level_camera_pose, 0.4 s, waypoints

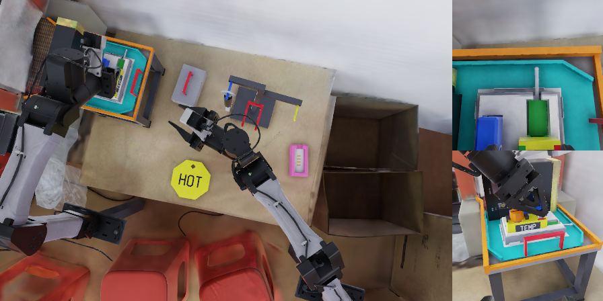R -122 752 133, -86 10 50, 50 0 86, 44. L -308 779 263, 17 76 62, 96 0 -27, 41. Camera 1010, 0 100 6, 100 0 0
R470688283414510550550500586044 L423695316517576562596500473041

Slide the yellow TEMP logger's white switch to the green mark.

L423696316517577561596500473042
